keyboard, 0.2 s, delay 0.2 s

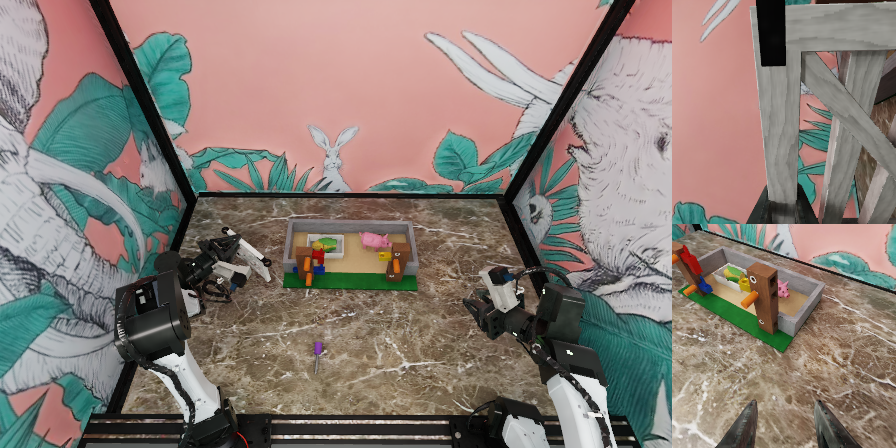R 320 692 349, -45 51 74, 86 0 52, 42. L -260 712 531, 66 -3 75, -2 100 5, 15. Camera 884, 0 77 64, 100 -1 0

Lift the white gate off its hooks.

L> f5 x15
